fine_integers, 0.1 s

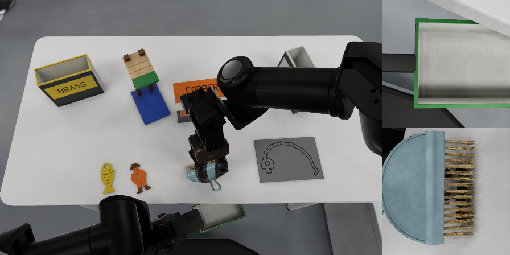R 298 -53 93, -36 -12 -93, 34 -94 -1, 21. L 185 30 -75, 17 -31 -94, -93 -35 -5, 18. Camera 145 8 848, 37 -1 -93, 0 -100 1
29775,-5338,9270,29791,5295,-5884,2118,18547,2954,-7479,24130,-16826,4773,1793

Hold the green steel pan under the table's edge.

27334,-6302,9279,29758,5364,-5958,676,18546,2983,-7478,24132,-16823,4800,296
